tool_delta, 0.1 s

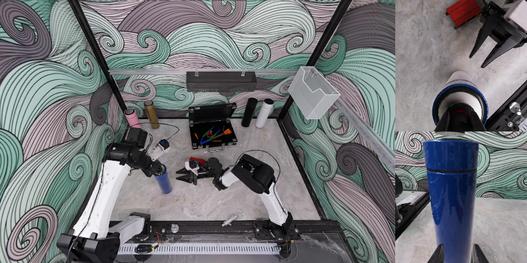R -98 753 354, -99 -1 -13, -13 0 99, 30. L -177 628 335, 30 91 28, 70 -1 -71, 22. Camera 876, 0 76 65, 100 1 0

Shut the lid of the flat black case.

R521520476491497503470 L500500504501503501494
